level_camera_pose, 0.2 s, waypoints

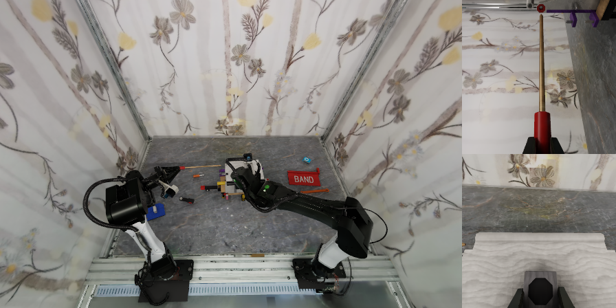R 70 688 469, -8 51 86, 100 -1 9, 27. L -245 732 510, 82 1 58, 0 100 0, 13. Camera 893, 1 77 64, 100 -1 0
R517672367492551586600499509027 L439683378582501558500600500013

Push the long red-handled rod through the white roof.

R517674367493551586600498509013 L439683378581500558500600500000
